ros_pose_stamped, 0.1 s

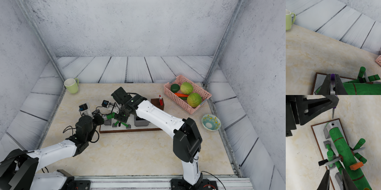R 323 66 187, 33 42 -85, 93 -30 21, 20. L 360 196 167, 97 -5 -26, 5 -93 36, 9. Camera -127 -64 881, 65 0 -76, -1 -100 0
right_pose: {position: {x: 0.3229, y: 0.0658, z: 0.1870}, orientation: {x: -0.758, y: -0.589, z: -0.270, w: 0.068}}
right_gripper: {position: 0.0199}
left_pose: {position: {x: 0.3604, y: 0.1965, z: 0.1670}, orientation: {x: 0.781, y: 0.132, z: 0.596, w: 0.132}}
left_gripper: {position: 0.0087}

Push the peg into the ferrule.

right_pose: {position: {x: 0.3231, y: 0.0656, z: 0.1870}, orientation: {x: -0.759, y: -0.589, z: -0.270, w: 0.068}}
left_pose: {position: {x: 0.3613, y: 0.1896, z: 0.1626}, orientation: {x: 0.776, y: 0.133, z: 0.601, w: 0.137}}
left_gripper: {position: 0.0000}
